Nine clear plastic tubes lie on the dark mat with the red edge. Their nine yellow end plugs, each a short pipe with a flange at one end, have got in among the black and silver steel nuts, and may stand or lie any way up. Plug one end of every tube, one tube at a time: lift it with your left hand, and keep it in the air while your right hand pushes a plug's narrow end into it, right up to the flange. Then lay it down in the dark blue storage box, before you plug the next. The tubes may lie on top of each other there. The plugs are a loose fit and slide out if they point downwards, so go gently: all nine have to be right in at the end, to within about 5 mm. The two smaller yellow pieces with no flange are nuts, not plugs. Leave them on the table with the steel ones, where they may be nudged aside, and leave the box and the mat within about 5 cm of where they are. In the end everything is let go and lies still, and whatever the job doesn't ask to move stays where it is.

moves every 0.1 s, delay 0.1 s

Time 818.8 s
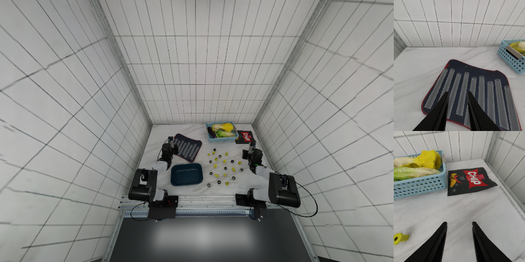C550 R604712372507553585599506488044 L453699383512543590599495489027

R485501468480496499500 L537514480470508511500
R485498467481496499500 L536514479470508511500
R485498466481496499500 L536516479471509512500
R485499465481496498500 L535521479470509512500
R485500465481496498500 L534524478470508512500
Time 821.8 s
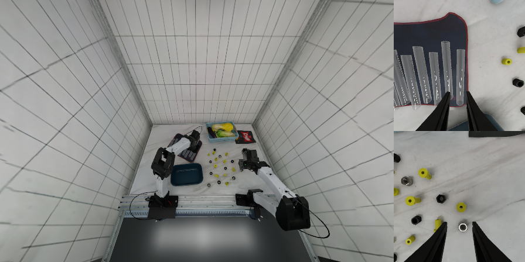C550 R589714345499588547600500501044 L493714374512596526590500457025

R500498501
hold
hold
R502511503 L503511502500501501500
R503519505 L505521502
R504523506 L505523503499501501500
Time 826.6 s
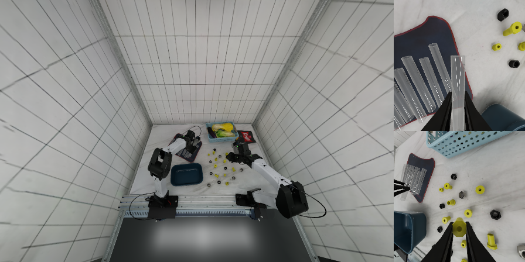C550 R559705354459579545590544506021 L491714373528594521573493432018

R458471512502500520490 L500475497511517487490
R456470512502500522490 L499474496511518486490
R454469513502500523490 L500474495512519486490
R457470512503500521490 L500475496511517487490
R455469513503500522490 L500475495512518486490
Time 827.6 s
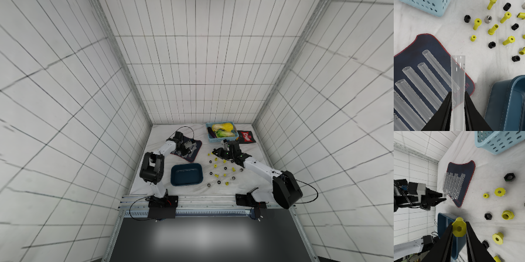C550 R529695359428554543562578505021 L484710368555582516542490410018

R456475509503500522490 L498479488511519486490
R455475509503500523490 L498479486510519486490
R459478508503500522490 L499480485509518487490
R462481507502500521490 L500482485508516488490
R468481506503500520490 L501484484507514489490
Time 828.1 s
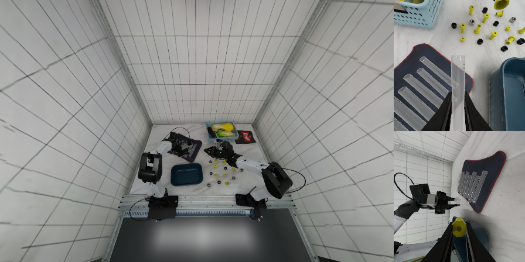C550 R513693361417537542543590505021 L481708365566574512523495403018

R471481506503500519490 L501486485505512489490
R475482505503500516490 L501487486504510490490
R480483503503501514490 L501487489503508491490
R483485503503501513490 L503488491502505493490
R486487503503501512490 L503489493501503494490
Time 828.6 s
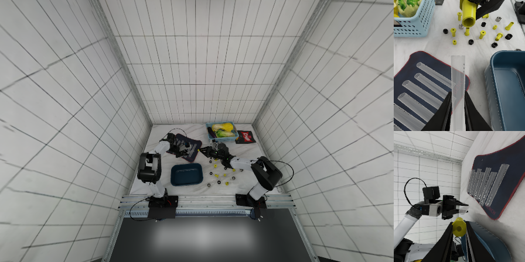C550 R504692362412524541528596505021 L480707362572569507511499401018

R488491502503501511490 L504490494500502494490
R489493502502501510490 L504490495500501494490
R489493500502500510490 L503490495500501494490
R489493500502500509490 L503491495500501495490
R492492500502501508490 L502491497500501496490
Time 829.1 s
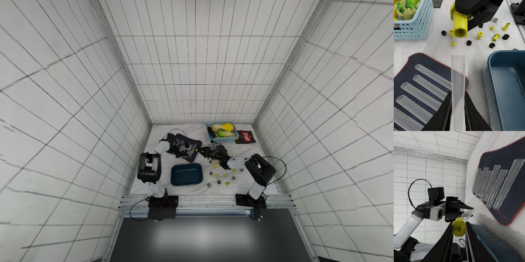C550 R500693363410515541519598505021 L480707361573568506509499400018

R495491500502501506490 L502492498501500497490
R497491500502501504490 L501493499
R497492500502501503490 L501494500
R497494500501501503490 L500496501
R497494500501501503490
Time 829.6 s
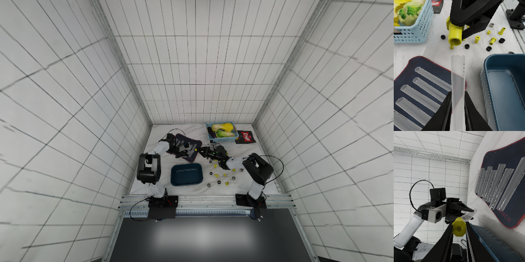C550 R499692363410511541515599506021 L481705360576565506508499400018

R498496500
R499498500
hold
hold
hold
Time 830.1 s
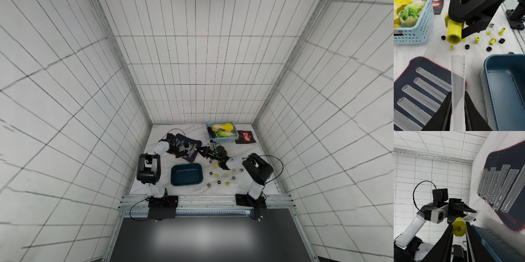C550 R498690363410509542513599507021 L481704360576565506508499400018

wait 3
R497501498
R495501497500499499490
R493501496
R493500497
R495500499
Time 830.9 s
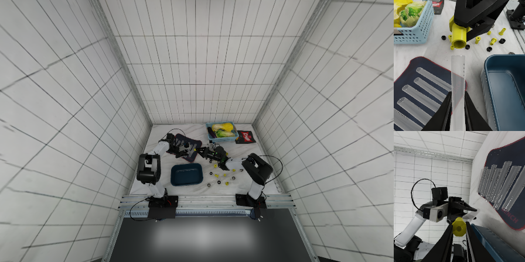C550 R497691362409509541513599507021 L481704360576565506509499400018

R497499501
R499498503
R499498503
R499498503
R499498503
R499498503
R499498502
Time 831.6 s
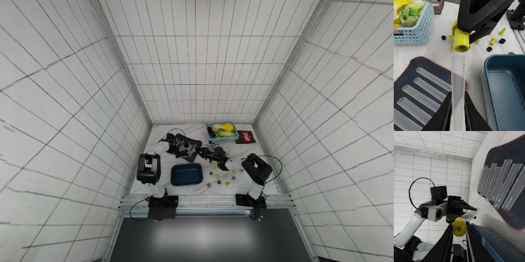C550 R496691361409510541514599507021 L481704360576565506509499400018

R499497502
R500498502
R500499501
hold
hold
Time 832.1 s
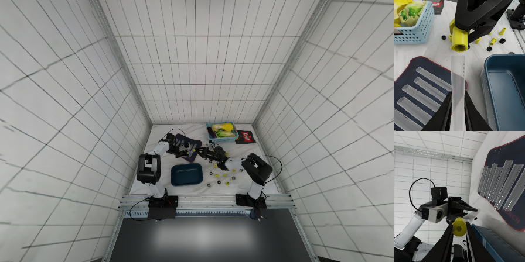C550 R495691362409510541514599507021 L481704360576565506509499400018

hold
R500504501500500499490
R500508501
R499512501499500498490
R499512501498500498490
R500510501
R500509501499500498490
R499508499500499497490
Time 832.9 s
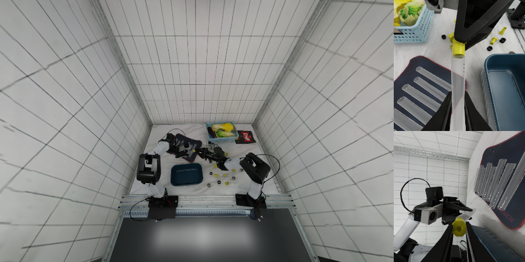C550 R495694362410512541516599505021 L480705360575566506509499400018

R499509497501499496490
R498506496504499494490
R497503496506498492490
R497504496507498489490
R497504496508498487490 L501498500
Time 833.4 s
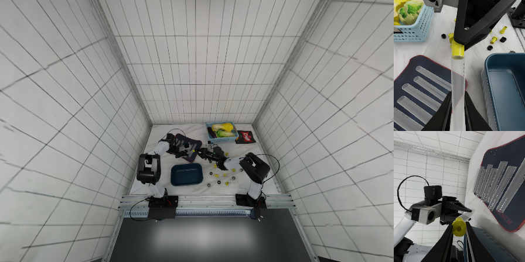C550 R494695362410514541520597511021 L480705360575566507509499400018

R498504495509497486490 L502498500
R498504494509497485490 L503498499
R498504494510496484490 L503498499
R497504494510496484490 L503498499
R496504494510496484490 L503498499
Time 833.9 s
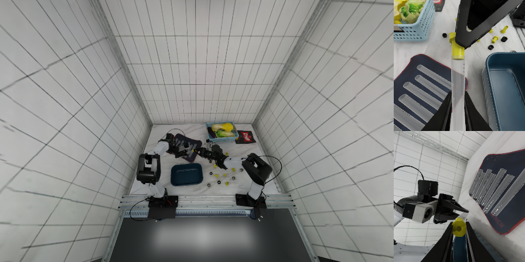C550 R493695363411522540533591524021 L479705360575566507510499401018

R496503494510496484490 L503498499
R495503493509496484490 L503498499
R494502493508495485490 L504498498
R494504494506496487490 L503498498
R494505495505496488490 L503498498
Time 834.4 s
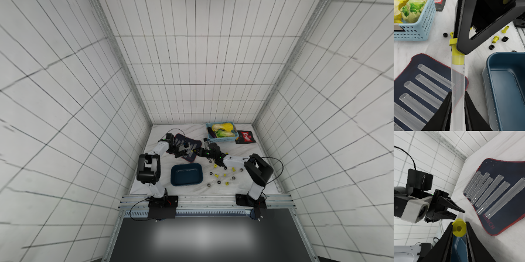C550 R491695363414532539546581536021 L479705361575566508511499401018

R496505495503497492490 L502499499
R499503497501498495490
R500502498500499497490
R500502497
R500502497
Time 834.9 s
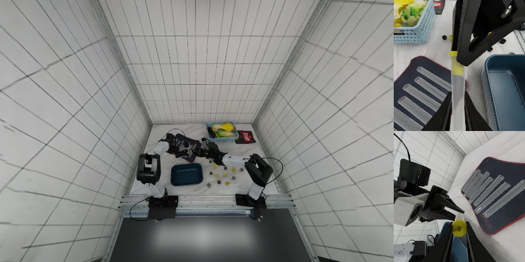C550 R490696362415536538551576541021 L480704360576565507510499400018

R500502497
R500502497
R500502497
R500502498
R501502498
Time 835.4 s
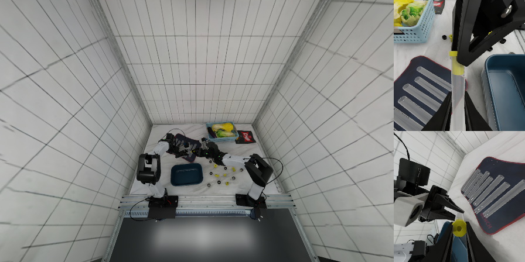C550 R490696362415537538551576541021 L480705360576565507510499400018

R501501498
hold
hold
hold
hold
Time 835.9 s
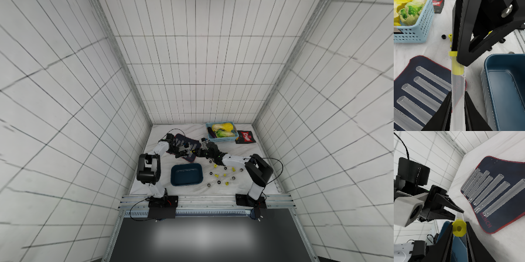C550 R490696362415538538552575541021 L480705360576565506509499400018

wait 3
R501501500500500500534
R501501499500500500534
R505497498501500500523
R508492497
R517485493502500502500 L498493499
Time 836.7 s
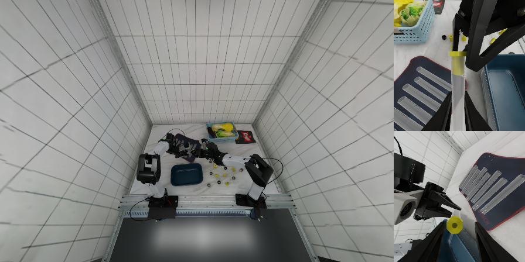C550 R491698361416541537554575539053 L480704360576565506509499400018

R524479492503500503500 L497486497
R531477493504499500490 L496475487497500504490
R536479497505498495490 L495467477495501508490
R527486500504497495494 L495473477495501508490
R528495499503496492500 L494485467493501511490
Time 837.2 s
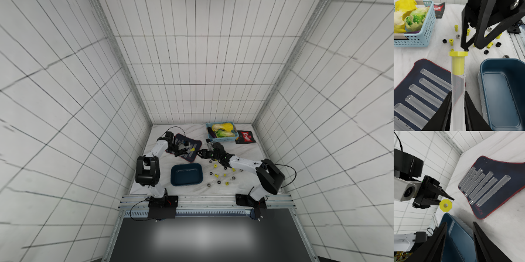C550 R501692357418542538556572541044 L480696359575566507509500400018

R529502497502495490500 L494497456489501514490
R532502498503495489500 L494502452488500515490
R535500499504494489500 L494508448488500516490
R535501499504493489500 L493516446487499517490
R533502500504493489500 L493522449487498517490
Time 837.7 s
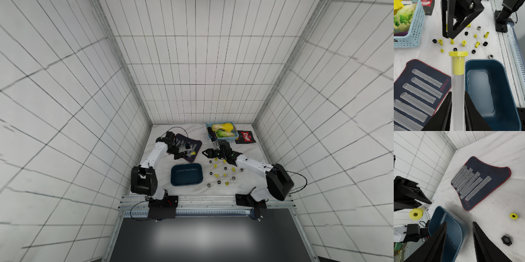C550 R514692357423552536563562546044 L482689345568573501506496400018

R533501500504493489500 L493527452488498517490
R533499501505493489500 L493531455489498517490
R531496503505493490500 L493532458489498517490
R531495505506493491500 L493537462490497517490
R531495505506492491500 L493540467491497517490
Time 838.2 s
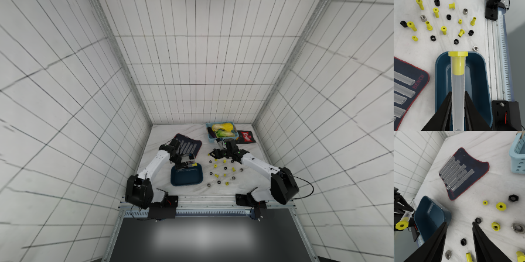C550 R528696357431564533571550550044 L483696327557582490504485401018

R530497505506493491500 L492541471492497517490
R530497505506492490500 L493543477494497517490
R530498506506492490500 L494545482495497517490
R529498507506493491500 L494545485495497516490
R532502509506493489500 L493546491495497516490
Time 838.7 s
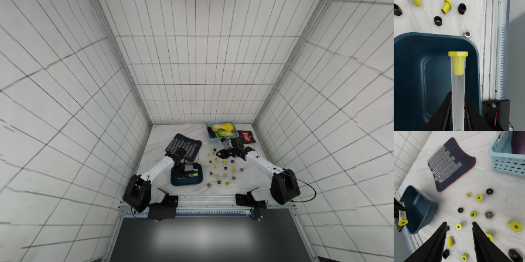C550 R542699358439573532574537556044 L484710315544588480506475403018

R536506510506492488500 L492546495495497516490
R529505510505494490500 L492537497497498514490
R530510512505494488500 L492529498499498510490
R532516513505493487500 L492523499501498507490
R527513513504494489500 L491520498500498507490
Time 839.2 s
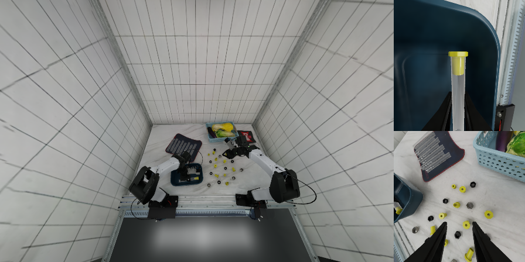C550 R555702360448580531574523563044 L485721314535591476509471405018

R528516516504495489500 L491519496500499507490
R524516516505495489500 L490517496499499507490
R523517518505496489500 L490517495499500506490
R517512516504497492500 L489515495499500507490
R511512516504498494500 L489514494499500507490
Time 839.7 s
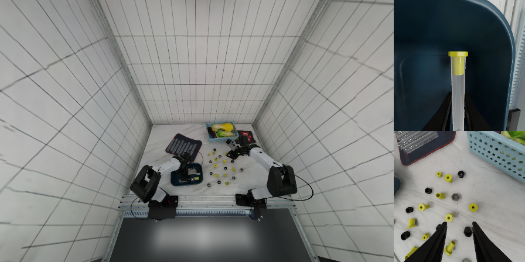C550 R564709363459586531572510569044 L486724314535591477510472405018

R507512516504498496500 L489513494499499507490
R506512516504499497500 L488513494498499507490
R505513514503500498500 L488513494498499507490
R505512512502501498500 L488513494498500507490
R505513511 L488513494498500507490
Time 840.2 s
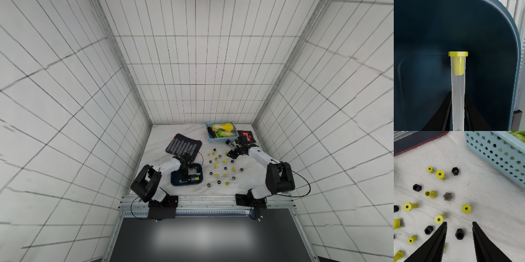C550 R566713366463587532570503571044 L486725314535591477510472404018

R505513510501501499500 L488513494498500507490
R505514509501500499500 L488512494499499506490
R504513508 L488512494499499506490
R504510507 L488511493499499506490
R503507506 L488510494499500506490
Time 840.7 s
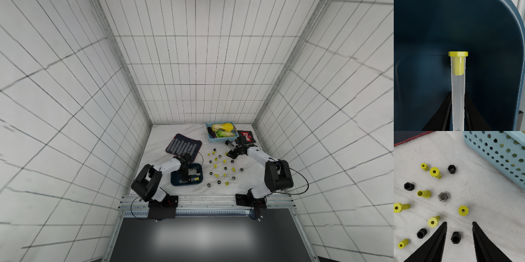C550 R567716367465588533569501572044 L486726314534591477510472405018

R503506505 L490508496499500506490
R503506505 L493505498499500504490
R503506505 L496503498
R502505503 L498502498
R500503502 L499501498
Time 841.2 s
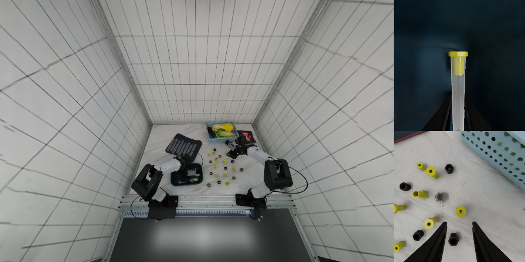C550 R568717369465588533570500572044 L484728313530592477511472405018

hold
hold
hold
hold
hold
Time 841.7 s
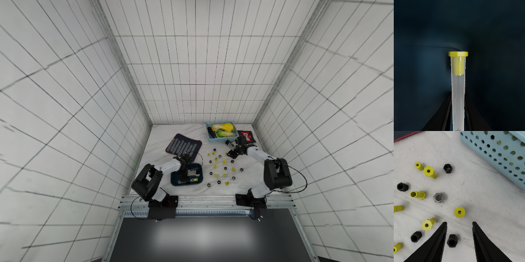C550 R568718369465587534570500572044 L483728313530592477511473405018

hold
hold
hold
R500502500499501499500 L499500499500500500514
R499504501 L500500499500500500506
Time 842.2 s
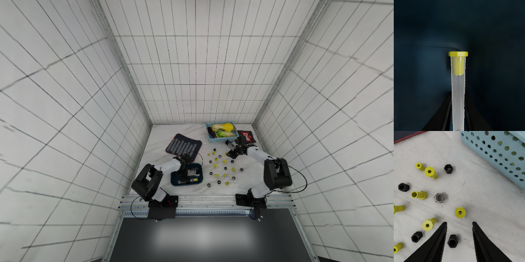C550 R568718369464587533570501572044 L483728313530592477511472405019

R499507502500502499500 L498488500
R499507503 L496478504
R500507503501503499500 L495463506
R500506504501503499500 L497451510503500499500
R500505503501503499500 L497451511504500498500
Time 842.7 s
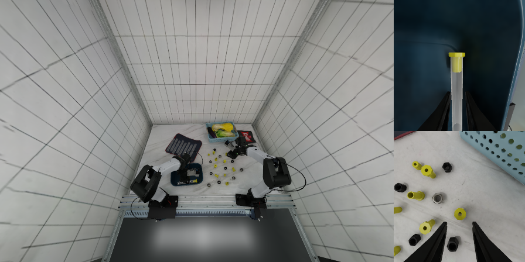C550 R568720369465587533571502571044 L482723312529592474512469406024

R500505503501503498500 L495452511504497500500
R500505503500502498500 L493453511503493502500
R500506503 L493451514504490502500
R499506503500502498500 L495453523505486502500
R498505503501502498500 L496458530506483503500
